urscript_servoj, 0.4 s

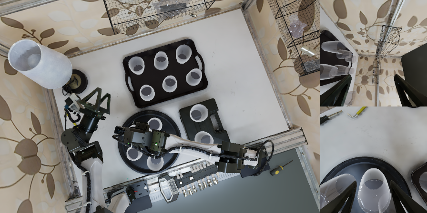R joints 62 131 107 -34 3 1, 275 194 83, 28 46 -84, 86 -51 1, 72. L joints 7 88 49 40 48 -94, 436 232 288, 75 -66 0, 4 4 100, 94. Camera 254 64 974, 11 -3 -99, -29 -96 0
servoj([1.0879, 2.2845, 1.8685, -0.5952, 0.0453, 0.0212]) # right
rq_move(60) # right
servoj([0.1186, 1.5315, 0.8478, 0.6979, 0.8460, -1.6390]) # left
rq_move(1) # left

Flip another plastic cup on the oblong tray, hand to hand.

servoj([1.0866, 2.1869, 1.8877, -0.6865, 0.0515, 0.0355]) # right
rq_move(59) # right
servoj([0.0425, 1.6305, 0.7555, 0.9718, 0.8695, -1.7235]) # left
rq_move(0) # left
